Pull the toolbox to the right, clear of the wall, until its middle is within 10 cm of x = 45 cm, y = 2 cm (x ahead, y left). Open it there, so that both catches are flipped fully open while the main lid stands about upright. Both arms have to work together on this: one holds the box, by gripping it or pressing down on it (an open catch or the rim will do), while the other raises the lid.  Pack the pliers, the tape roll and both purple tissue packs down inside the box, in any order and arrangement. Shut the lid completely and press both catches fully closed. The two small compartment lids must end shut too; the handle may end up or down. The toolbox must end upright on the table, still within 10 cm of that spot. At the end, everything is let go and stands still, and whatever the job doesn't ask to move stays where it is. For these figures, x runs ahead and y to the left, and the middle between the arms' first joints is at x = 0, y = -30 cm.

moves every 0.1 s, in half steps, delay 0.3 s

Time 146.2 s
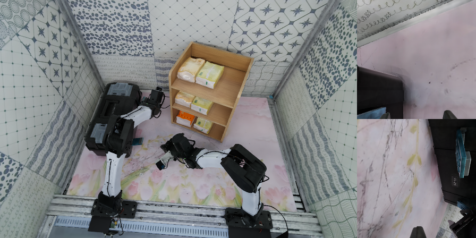C555 R478723362430554547455416530000 L457722435475568569590543490059

L467490484489488487500
L465490484492490495500
L465486488494490498500
L465484490496492500500
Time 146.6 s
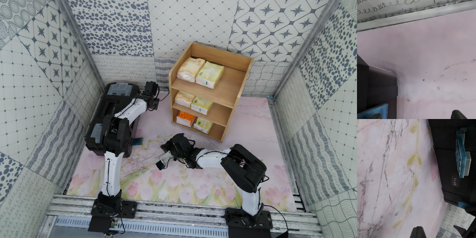C555 R478723362430554547455416530000 L457719434486576563596525491067

L465484492496492500500
L465484492496492502500
L465484492496492502500
L465482492496492502500
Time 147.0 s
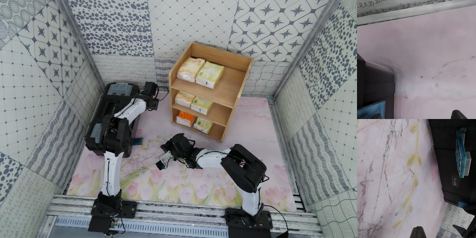C555 R478723362430554547455416530000 L457720434487577563597524491067

L465482492496492502500
L465482492496492502500
L465482492496492502500
L465482492496492502500
L465482492498492502500
L468484494498492504500
L470484496500492504500
L472484498500492504500
L472484498500494504500
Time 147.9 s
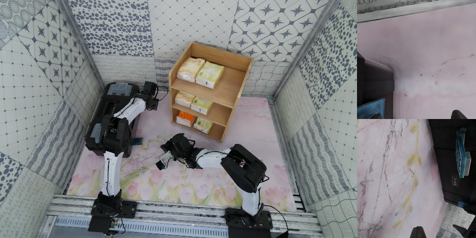C555 R478723362430554547455416530000 L456720433487578561597522491067

L472484498500494504500
L472484500502494506500
L474484500502494506500
L474484500502494506500
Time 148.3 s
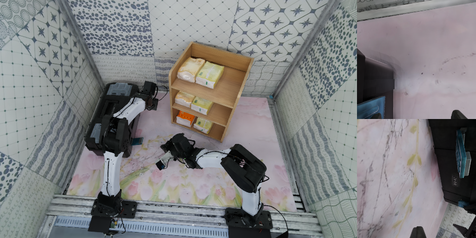C555 R478723362430554547455416530000 L456720433487579560597522492067

L486468495502496506495
L499452490502498506495
L515428483502502504489
L533408478506506504492
L519372459510508501480
L506352437512508499484
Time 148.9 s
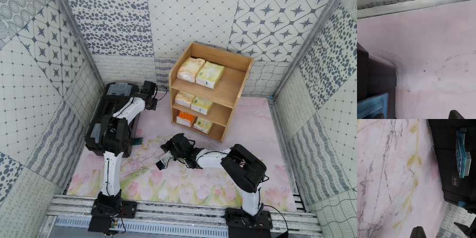C555 R478723362430554547455416530000 L454719432485580558597524492059

L482350419512508495479
L467370406509510491487
R484504507500498500500 L443420396501510484487
R469506512500494500500 L428460393496512476493
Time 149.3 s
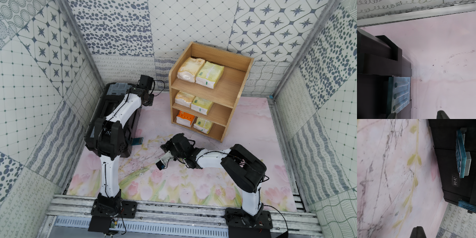C555 R478723362430554547455416530000 L451697425484576563597524495033

R449508520500490500500 L435490396494514472492
R439510520500486500500 L449496405496518470495
R435514519500484498500 L487518435500522478500
R433516515498482498500 L517540461501524484500
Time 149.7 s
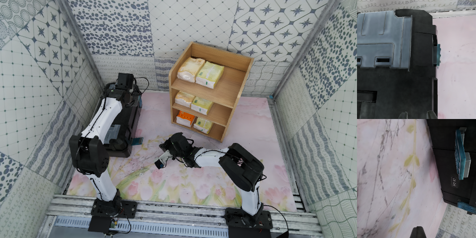C555 R474723364430553547456415529000 L432685408487577563599517500019

R430522509498480498500 L539552487503524490500
R426528503498476496500 L545544509505522492500
R424524497498476496500 L543528515508518493500
R425518493498476498500 L539520517510516493500
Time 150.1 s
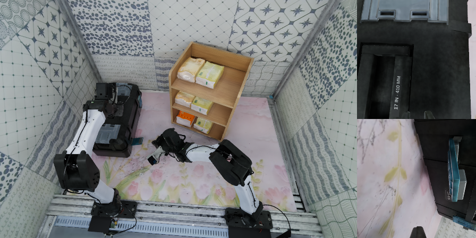C555 R463724369426552543455415526000 L424691396493580559599510499016

R433492491500480502500 L539526509504516494500
R441470490502486504500 L538536499498514494500
R455452491502490504500 L537546489490514495500
R455428491505490510500 L537560481482514495500
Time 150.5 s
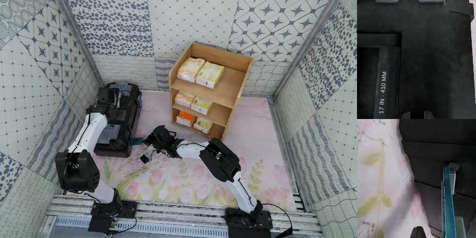C555 R450726371422551536453414520000 L425695397494580560600509497016

R457408491509492515500 L536572473476514496500
R463400491509492517500 L536582465472514496500
R469408490509492517500 L536582465472514496500
R469404490509492519500 L536582467472514496500
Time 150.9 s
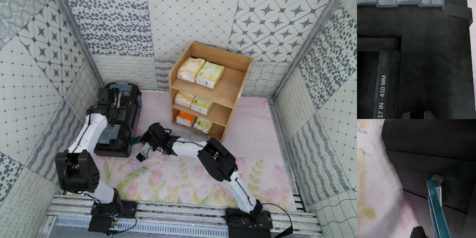C555 R446722371422552534452414520000 L425695397495579561600509497016

R467404490510492523500 L536582467472514496500
R465406488512492527500 L536582467472514496500
R455410485512490531500 L536582467472514496500
R445412482513488537500 L536582465472514496500
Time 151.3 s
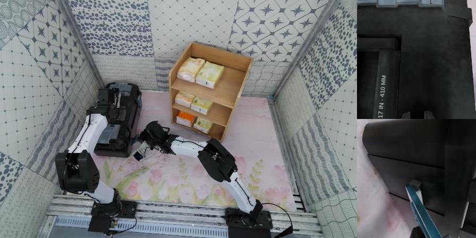C555 R445719371421551534453414519000 L425695397495579561600509497016

R432418475515486541500 L536582465472514496500
R422426471515484545500 L536582465472514496500
R430430471515484541500 L536582465470514496500
R442432472510486533500 L536582465470514496500
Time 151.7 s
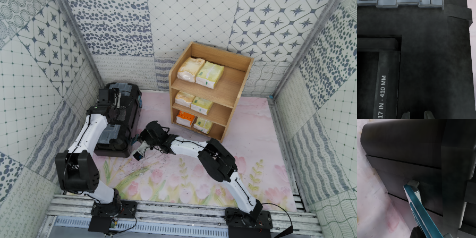C555 R444718371420549534455413519000 L425695397495579562600509497016

R452436471508486528500 L536582465470514496500
R454438471508486526500 L538582465470514494500
R456438471508486526500 L538580467470514494500
R456438471510486525500 L538580467470514494500
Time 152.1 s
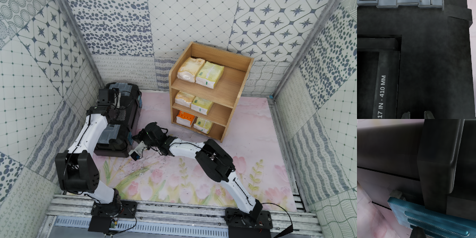C555 R440717371417542535461409516000 L425695397494579562600509497016

R456438471510486525500 L536580467472514494500
R456438471510486525500 L536580467472514494500
R456438471510486525500 L538580467472514494500
R456438471510486525500 L538582465470514494500
R478438473508488524500 L532554470476512496504
R500438478508490522500 L526526472480510495500
R531438478507494520514 L518484477488508497510
R561436484505498514505 L511446483496506498507
R595418483497510514516 L523422480504504498515
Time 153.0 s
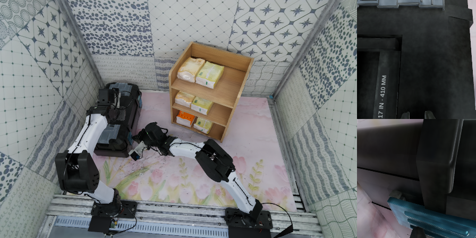C555 R440717371416541535462409516000 L425695397494579561600509498019

R617404482491520517512 L536406475514502495512
R639402474483530519533 L563418451514504493522
R644404468479534521524 L582428436513504491516
R646412466475538522536 L595436429513504489524
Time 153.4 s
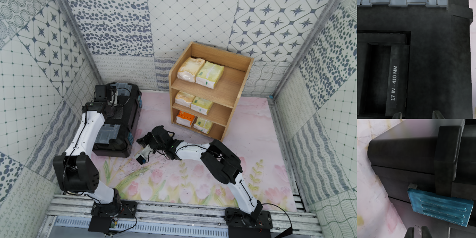C555 R453715365416542534463409520018 L423686393492580559600510500037

R650422467473540520524 L593446427511502487516
R638436472473538518529 L585458430507500487522
R628454473473536512518 L579466432505498488514
R595474479476528508515 L564476447503498490513
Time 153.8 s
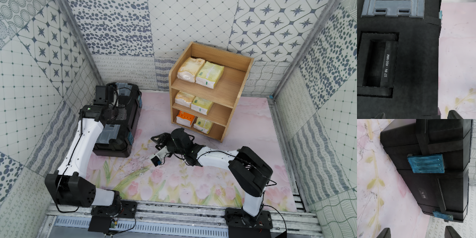C555 R476702357419540543474410535065 L434673383495575566600507500068

R571494483478522504506 L549478462503498492506
R546506493484514501500 L533484480504498494500
R530514498488510499500 L526488492506500494500
R522510500492508499500 L524490496506504496500
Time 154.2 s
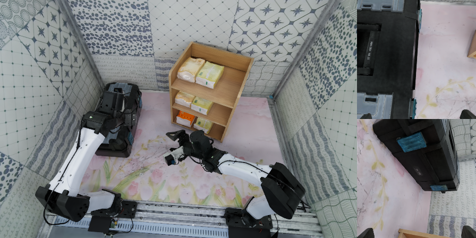C555 R490694354422538549485412544086 L442669374497574567600503501086

R518504501496506500500 L524490500506506496500
R516502501498506500500 L526492500504508496500
R516500501498506500500 L528494500504508496500
R516498501498506502500 L528492500504508496500
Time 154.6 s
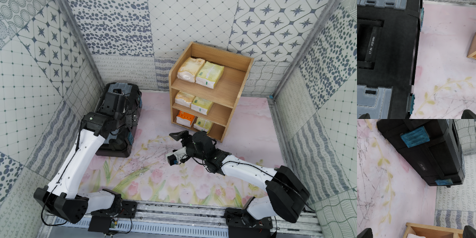C555 R493695353424541550485414549087 L442668372495574567600503505087

R514498501498506502500 L528492502504508496500
R514498501498506502500 L528492502504510496500
R514496501 L528492502506510496500
R514496501 L530492502506510496500
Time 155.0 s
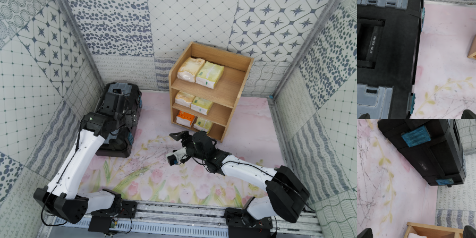C555 R493696353424542550485414549087 L442668372494574567600503506087

R514496501 L530492502506510496500
R514498501 L528492502506510496500
R514496501 L530492502504510496500
R512496501 L530492502506510496500
R510494503 L530492502506510496500
R510494503 L530492502506510496500
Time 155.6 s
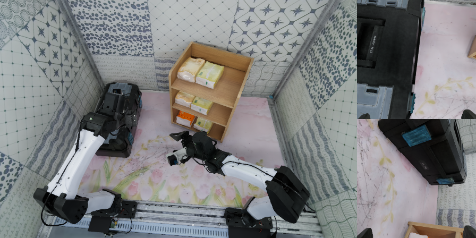C555 R493696353424542550486415550087 L442668372494574567600503506087

R510494503 L530492504504510496500
R510494501 L530492504504510496500
R510494503 L524492504504508496500
R510496501 L520492505504506496500
R508498501 L520492505504506496500
